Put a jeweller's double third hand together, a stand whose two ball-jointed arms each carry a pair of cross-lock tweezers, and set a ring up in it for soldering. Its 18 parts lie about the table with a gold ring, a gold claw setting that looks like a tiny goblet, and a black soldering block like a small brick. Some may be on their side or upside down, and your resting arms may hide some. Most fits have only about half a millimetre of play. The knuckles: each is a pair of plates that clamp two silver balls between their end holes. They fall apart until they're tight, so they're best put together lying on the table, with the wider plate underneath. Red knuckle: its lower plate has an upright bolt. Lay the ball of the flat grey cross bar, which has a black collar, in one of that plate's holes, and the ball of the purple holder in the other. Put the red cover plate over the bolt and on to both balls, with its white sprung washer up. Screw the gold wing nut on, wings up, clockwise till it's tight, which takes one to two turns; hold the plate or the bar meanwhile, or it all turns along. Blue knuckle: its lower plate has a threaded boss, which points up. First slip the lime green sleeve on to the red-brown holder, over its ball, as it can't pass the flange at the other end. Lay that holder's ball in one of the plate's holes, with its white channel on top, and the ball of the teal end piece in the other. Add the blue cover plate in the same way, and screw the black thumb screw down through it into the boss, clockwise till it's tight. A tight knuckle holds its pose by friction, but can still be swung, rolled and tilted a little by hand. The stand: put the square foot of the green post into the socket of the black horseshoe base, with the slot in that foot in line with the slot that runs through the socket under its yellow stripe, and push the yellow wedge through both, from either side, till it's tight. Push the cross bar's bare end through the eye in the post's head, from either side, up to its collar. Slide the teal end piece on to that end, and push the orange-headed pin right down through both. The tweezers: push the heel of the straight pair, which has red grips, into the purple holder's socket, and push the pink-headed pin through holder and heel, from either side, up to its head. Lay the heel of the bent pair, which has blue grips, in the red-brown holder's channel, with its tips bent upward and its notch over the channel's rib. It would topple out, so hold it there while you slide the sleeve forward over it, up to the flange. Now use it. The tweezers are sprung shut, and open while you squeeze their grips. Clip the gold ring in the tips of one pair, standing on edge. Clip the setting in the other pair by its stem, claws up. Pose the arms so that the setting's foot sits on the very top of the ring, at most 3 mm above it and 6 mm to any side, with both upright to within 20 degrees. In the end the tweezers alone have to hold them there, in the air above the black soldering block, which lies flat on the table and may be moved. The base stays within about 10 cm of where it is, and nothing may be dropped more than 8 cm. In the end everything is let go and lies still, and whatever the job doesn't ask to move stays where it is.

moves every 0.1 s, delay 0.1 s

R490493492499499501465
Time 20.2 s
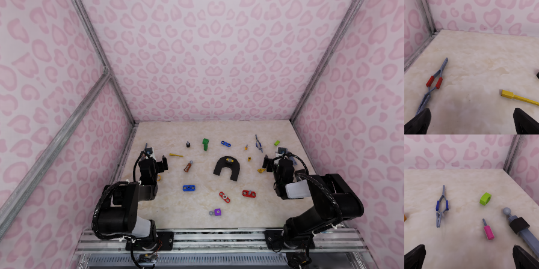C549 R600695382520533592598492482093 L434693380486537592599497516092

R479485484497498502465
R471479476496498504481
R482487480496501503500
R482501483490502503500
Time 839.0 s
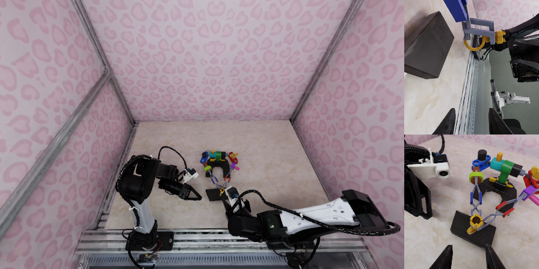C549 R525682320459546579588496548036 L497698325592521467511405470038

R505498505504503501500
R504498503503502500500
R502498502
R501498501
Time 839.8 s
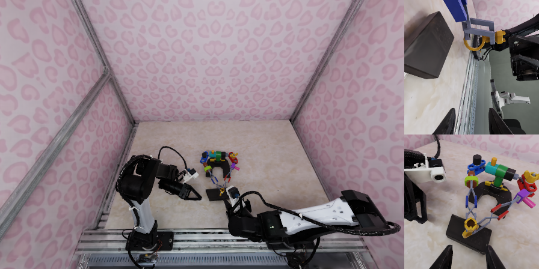C549 R526682321461543581589494546036 L497698325592521467511405470038

hold
hold
hold
hold
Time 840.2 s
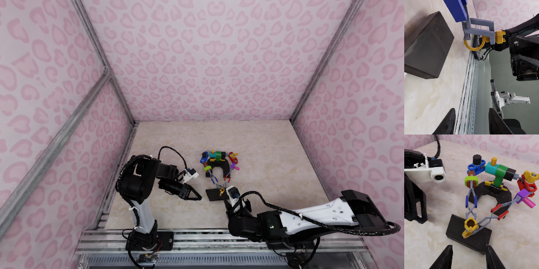C549 R526682321461543581589494546036 L497698325592521467511405470038

hold
hold
hold
hold
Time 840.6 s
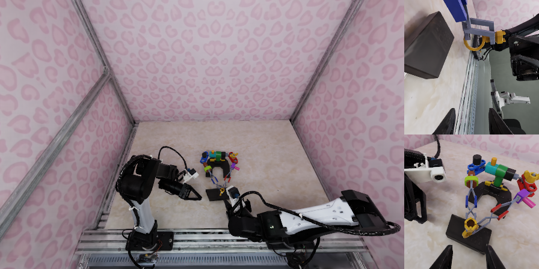C549 R526682321461543581589494546036 L497698325592521467511405470038

hold
hold
hold
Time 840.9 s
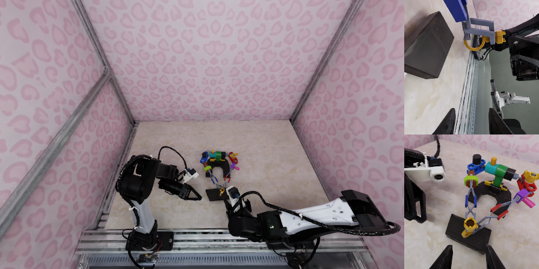C549 R526682321461543581589494546036 L497698325592521467511405470038

hold
hold
hold
hold
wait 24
done
